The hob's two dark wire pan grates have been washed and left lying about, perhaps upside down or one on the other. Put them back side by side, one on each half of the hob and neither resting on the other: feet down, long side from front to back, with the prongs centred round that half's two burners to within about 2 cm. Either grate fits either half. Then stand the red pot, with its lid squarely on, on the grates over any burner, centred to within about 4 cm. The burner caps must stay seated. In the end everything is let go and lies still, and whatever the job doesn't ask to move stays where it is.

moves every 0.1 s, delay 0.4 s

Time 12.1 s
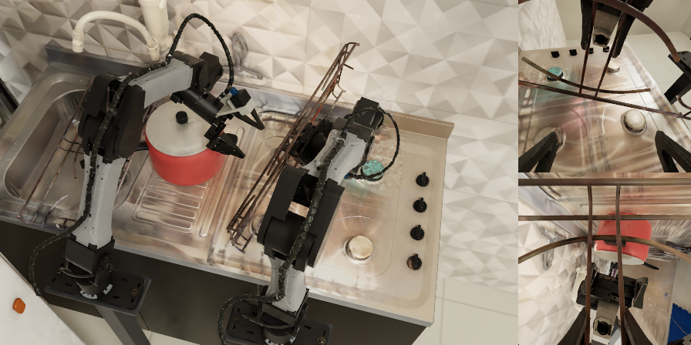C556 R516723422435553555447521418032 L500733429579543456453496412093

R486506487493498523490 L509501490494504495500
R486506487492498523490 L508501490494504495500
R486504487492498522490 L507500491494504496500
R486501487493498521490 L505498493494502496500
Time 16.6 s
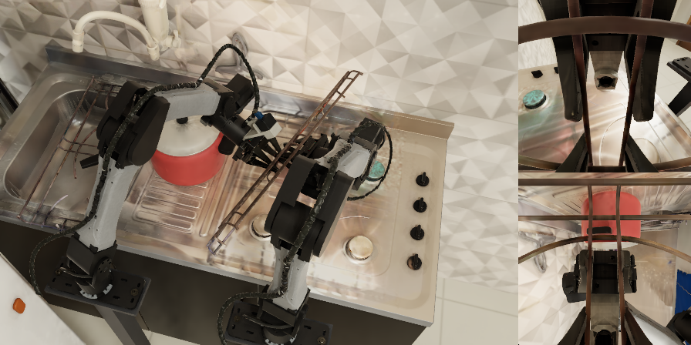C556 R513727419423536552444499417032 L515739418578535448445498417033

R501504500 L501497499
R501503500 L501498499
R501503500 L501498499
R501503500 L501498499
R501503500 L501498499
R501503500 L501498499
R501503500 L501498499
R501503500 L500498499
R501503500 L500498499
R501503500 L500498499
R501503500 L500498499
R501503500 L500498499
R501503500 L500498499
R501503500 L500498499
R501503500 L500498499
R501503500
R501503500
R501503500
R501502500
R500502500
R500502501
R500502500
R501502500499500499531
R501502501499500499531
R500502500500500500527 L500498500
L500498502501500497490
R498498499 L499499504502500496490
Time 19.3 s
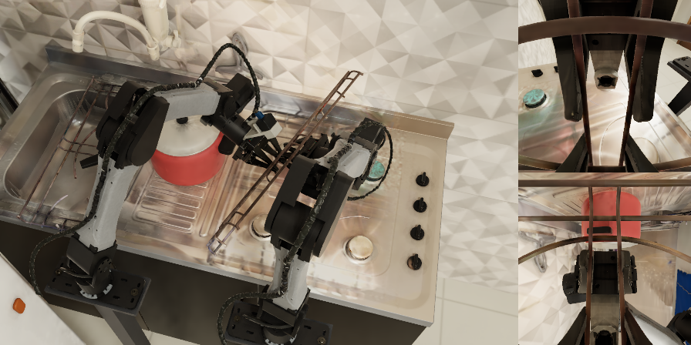C556 R513727419423537552444499417034 L515739418578536448445498417033

R497498499 L500499504503501496490
R497498499 L500499504502501497490
R497498499 L500499504502500497490
R508494492 L500499503
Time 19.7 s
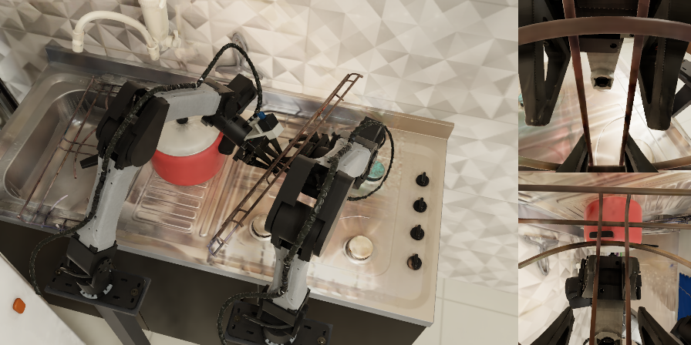C556 R514727419424539552443499418062 L515739417577536447445495417032

R518489485 L501499502
R528486478500500498508
R533487473499500495508
R527490470498499494505
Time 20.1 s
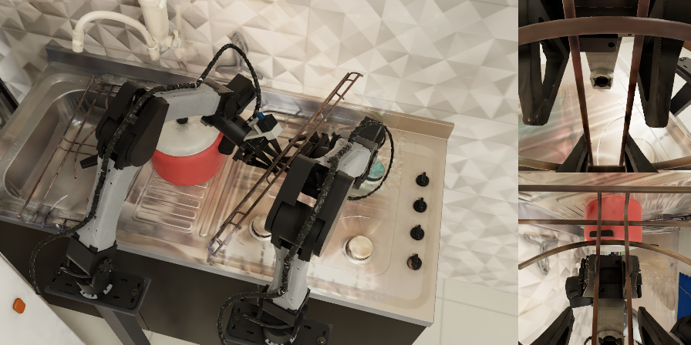C556 R514727419424538552443500418062 L515739417577536448445498417032

R526502469496499492513 L498500503500499502490
R527511468495499490512 L496500505501497505490
R528516470494499489506 L494500507502496507490
R530519472495499488511 L492501511504493511490
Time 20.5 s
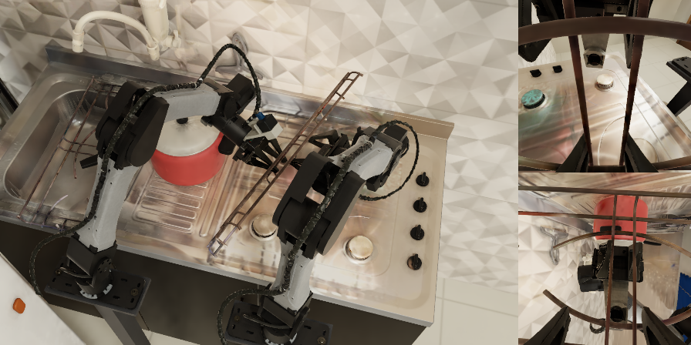C556 R525723416427537557441505420069 L515739417577536448445498417032

R530521473495499487511 L489501514506491515490
R529521474495498488506 L487501516507490517490
R522518478495498490500 L486503518509488520490
R514514483495497493500 L486507519509487523490
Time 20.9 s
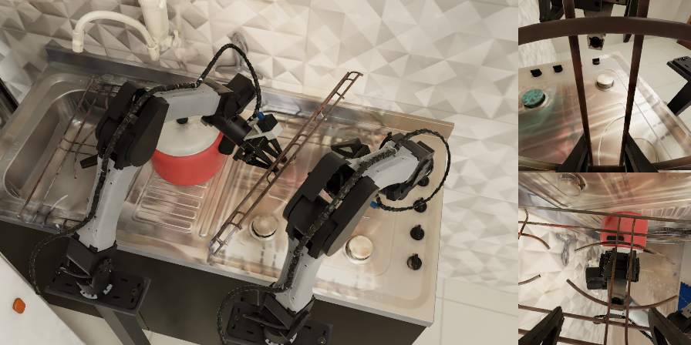C556 R536724409432543560438511422084 L515739418577537448445498416032

R508511485495497495500 L487511519510486526490
R508510486495497496500 L488513518511485527490
R509509486495498496500 L491513517513485527490
R509509486495498497500 L495511515514486527490
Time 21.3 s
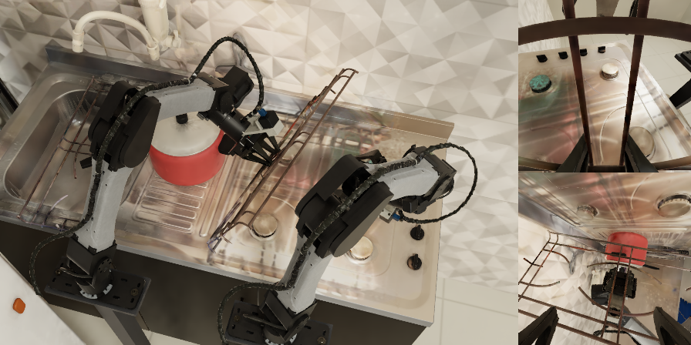C556 R546729404439550561438518424092 L513739420575549456452496413032

R508509487495498497500 L498512512515488527490
R508509487494498497500 L499513512516489527490
R508508487494498497500 L498516513517490527490
R507508487495498497500 L496521514517491528490
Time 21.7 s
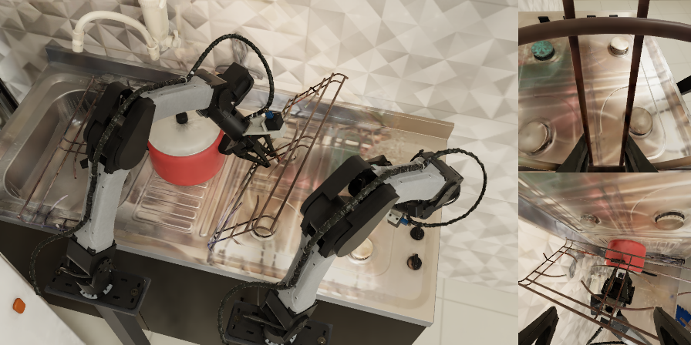C556 R549732402441553561439521423092 L509743423566568467463492408032

R506507487495499498500 L493528517517492529490
R505507488495499498500 L490535520516493531490
R505507488495498499500 L484544525515494533490
R505508489495498498500 L478548528514494534490
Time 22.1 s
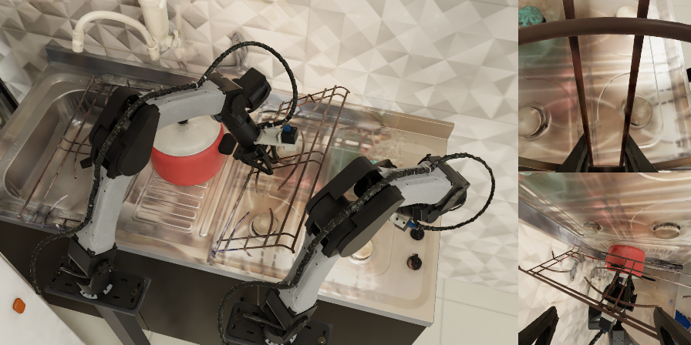C556 R553734400443555561440524423092 L510746421550583477468493405032

R503507490495498499500 L477537526513495527490
R501505490495498499500 L475530527513496525490
R501505490495498499500 L476523526513497523490
R502505490495499499500 L479520527513497522490
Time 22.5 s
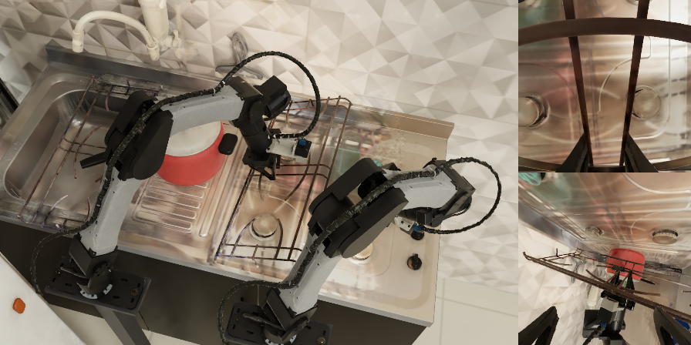C556 R555735399445556562440525424092 L511753421531594485471495405032

R502505491495499499500 L481519523512498519490
R501505491495498500500 L482520519510498517490
R501505492495498499500 L482520515509498515490
R501505492495498499500 L485520515508498513490
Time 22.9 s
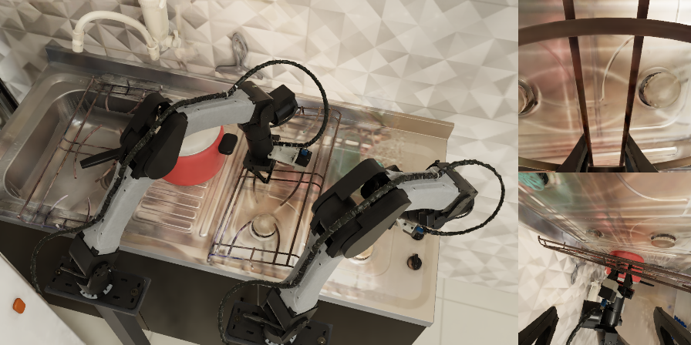C556 R557736398445557562441526424092 L507760425515598490473494404032

R501504492495499499500 L487520515509498512490
R501504492495499499500 L487521515509498511490
R502504492495499499500 L487523515509499511490
R501504492495499500500 L486522514508499512490
